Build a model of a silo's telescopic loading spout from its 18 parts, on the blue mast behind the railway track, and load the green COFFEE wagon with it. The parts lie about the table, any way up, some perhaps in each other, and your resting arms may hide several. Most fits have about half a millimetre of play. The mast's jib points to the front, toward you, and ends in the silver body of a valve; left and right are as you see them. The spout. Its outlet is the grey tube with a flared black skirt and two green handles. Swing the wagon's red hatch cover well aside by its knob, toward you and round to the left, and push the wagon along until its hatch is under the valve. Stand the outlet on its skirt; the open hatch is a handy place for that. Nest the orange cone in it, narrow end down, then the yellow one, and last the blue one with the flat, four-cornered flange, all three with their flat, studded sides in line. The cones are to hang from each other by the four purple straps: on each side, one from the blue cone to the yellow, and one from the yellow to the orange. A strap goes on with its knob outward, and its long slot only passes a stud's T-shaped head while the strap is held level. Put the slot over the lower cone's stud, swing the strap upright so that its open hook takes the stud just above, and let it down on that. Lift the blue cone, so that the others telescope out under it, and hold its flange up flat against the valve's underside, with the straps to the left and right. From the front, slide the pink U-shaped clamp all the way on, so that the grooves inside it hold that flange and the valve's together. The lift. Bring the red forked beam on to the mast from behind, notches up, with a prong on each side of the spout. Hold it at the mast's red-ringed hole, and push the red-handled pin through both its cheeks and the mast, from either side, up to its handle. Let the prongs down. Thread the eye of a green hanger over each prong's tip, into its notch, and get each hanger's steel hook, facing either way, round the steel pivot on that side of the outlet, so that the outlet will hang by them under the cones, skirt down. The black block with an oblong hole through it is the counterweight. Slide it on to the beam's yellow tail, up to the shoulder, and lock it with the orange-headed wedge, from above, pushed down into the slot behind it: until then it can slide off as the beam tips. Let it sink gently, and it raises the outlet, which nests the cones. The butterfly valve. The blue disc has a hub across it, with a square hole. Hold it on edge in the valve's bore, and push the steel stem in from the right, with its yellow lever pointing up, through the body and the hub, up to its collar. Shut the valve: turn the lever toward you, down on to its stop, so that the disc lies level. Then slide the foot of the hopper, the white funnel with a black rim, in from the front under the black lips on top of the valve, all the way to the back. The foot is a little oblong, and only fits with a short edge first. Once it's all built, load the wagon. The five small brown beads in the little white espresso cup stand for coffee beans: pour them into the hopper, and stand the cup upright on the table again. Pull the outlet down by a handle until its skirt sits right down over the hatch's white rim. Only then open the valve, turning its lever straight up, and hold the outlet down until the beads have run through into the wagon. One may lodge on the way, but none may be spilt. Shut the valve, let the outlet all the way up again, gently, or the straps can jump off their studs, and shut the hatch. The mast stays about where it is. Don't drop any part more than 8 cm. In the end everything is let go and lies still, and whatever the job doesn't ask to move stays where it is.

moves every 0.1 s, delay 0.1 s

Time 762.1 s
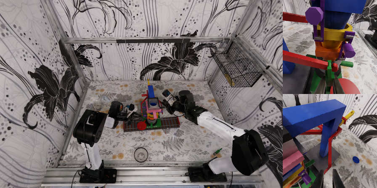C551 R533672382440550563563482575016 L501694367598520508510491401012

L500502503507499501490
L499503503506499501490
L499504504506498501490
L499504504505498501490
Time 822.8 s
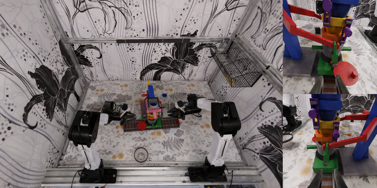C551 R543693372403522492491497600022 L489695368597524508510490401022

R500506496494500500500 L501490497502503498500
R500505497495500500500 L501491498502502498500
R500502498 L500494498
L500497499
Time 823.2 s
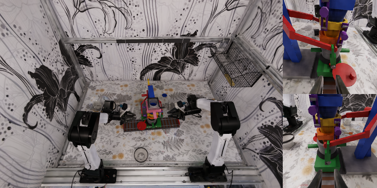C551 R543694371403522491491500600022 L489693368597522506508491401022

hold
hold
hold
hold
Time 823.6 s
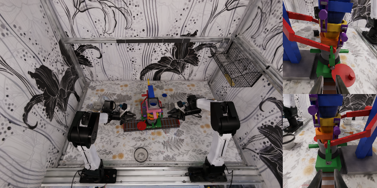C551 R543694370403522491491502600022 L489693367598521506508491401022

hold
hold
hold
hold
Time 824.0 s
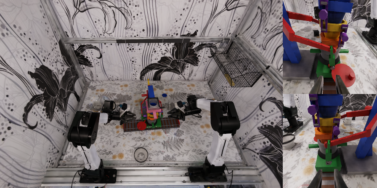C551 R543694370403522491491502600022 L489693367598521506508491401022

hold
hold
hold
hold
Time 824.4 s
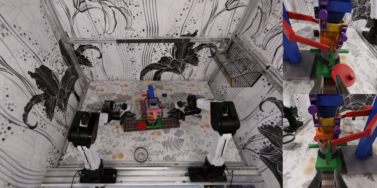C551 R543694370403522491491502600022 L489693367598521506508491401022

hold
hold
hold
hold
hold
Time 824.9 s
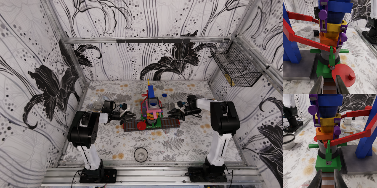C551 R543694370403522491491502600022 L489693367598521506508491401022

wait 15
L503501500500500499506
L506501501500499498506
L508501499500499497508
L510504497498500497505
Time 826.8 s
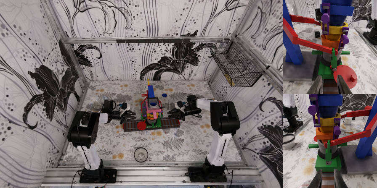C551 R543694370403522491491502600022 L490691369598520507509493401028

L510504497498500497500
L508506497
L505509496
L503512497496500500500
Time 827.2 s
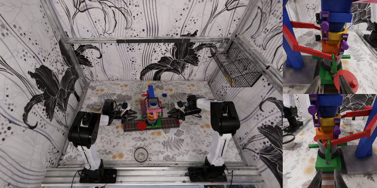C551 R543694370403522491491502600022 L492689369598517508509494401031

L503513496496500501500
L503514496496500501500
L502515495496500501500
L502513496496500501500
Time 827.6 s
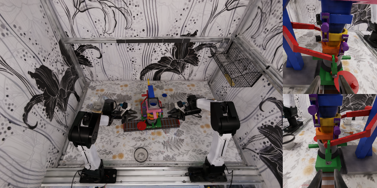C551 R543694370403522491491502600022 L492690369598516508509494401031

L501508498
L501502500
hold
hold
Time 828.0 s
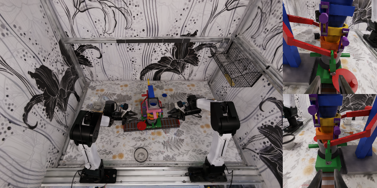C551 R543694370403522491491502600022 L492692368598517507509491401031

hold
L503501500
L506501500
L508502500
L508502500
L508502501
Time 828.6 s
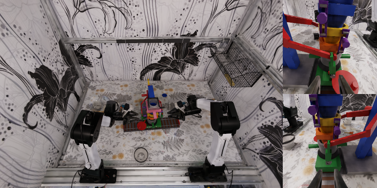C551 R543694370403522491491502600022 L494693368598517507508491401032

L508502501
L509502501
L508502501
L508502501
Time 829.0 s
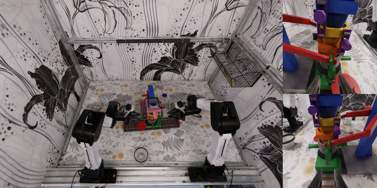C551 R543694370403522491491502600022 L497693367598517507508491401032

L508502502
L505501501
L502500502
L500499502500500500491
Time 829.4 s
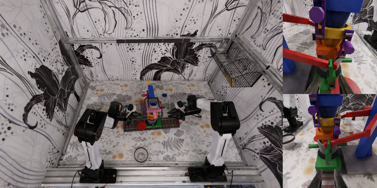C551 R543694370403522491491502600022 L500694367598517507508491401032

L500500501500500500491
L500500501500500500495
hold
hold
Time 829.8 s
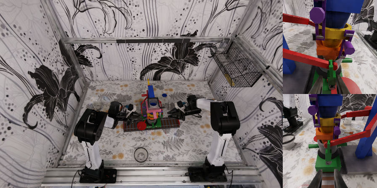C551 R543694370403522491491502600022 L500694368598517507508491401023

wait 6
L500499501500500500494
L500499501500500500494
hold
hold
hold
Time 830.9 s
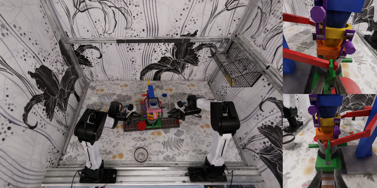C551 R543694370403522491491502600022 L500694368598518507508490401018

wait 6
L500500500501500500495
L500500500500500500495
hold
hold
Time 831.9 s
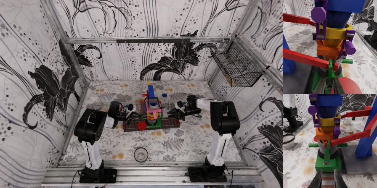C551 R543694370403522491491502600022 L500694368598518507508490401014

hold
hold
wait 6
L500500500500500500513
L500500500500500500513
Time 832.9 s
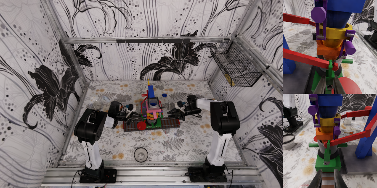C551 R543694370403522491491502600022 L500694368598518507508490401016

L500500500500500500508
hold
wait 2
L493498499
L486497499
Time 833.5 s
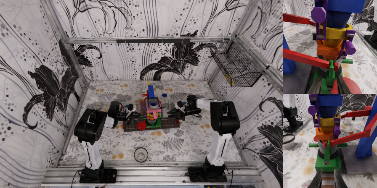C551 R543694370403522491491502600022 L500694368598518507508490401026

L487497498
L484494497
L486490496503502499500
L487488495503503498500
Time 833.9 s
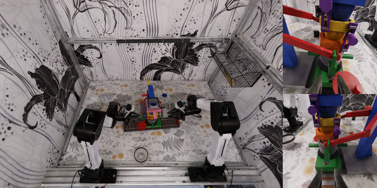C551 R543694370403522491491502600022 L496696368598519508510487401026

L488487495503503498500
L489488495503503498500
L489489495503502498500
L489489495503502498500
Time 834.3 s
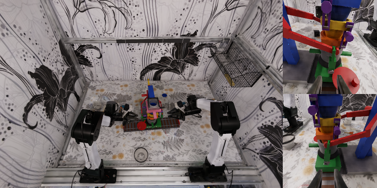C551 R543694370403522491491502600022 L493695368598519507510488401026

L490489495503502498500
L493489495502502498500
L496488496503502498500
L498488496503502498500
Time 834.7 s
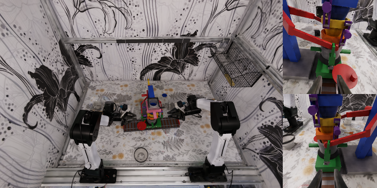C551 R543694370403522491491502600022 L490695368598519507510488401026

L498488497503502498500
L498488497503502498500
L498488497503502498500
L498490498503502498500
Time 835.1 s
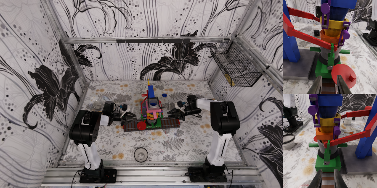C551 R543694370403522491491502600022 L490694367598519507509488401026

L499494498
hold
hold
hold
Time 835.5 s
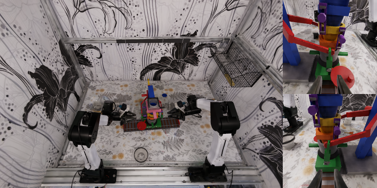C551 R543694370403522491491502600022 L490692367598517506507491401026

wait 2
R498500500
R496501499
R494501499500500500493
R493502497499500500492
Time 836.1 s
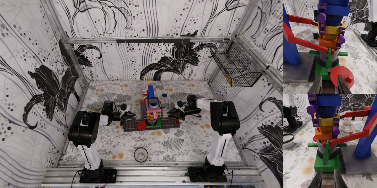C551 R543694371403522492492501600020 L490692367598517506507491401026

R491501495499500500492
R490500494
R491498495500500500495
R491494496
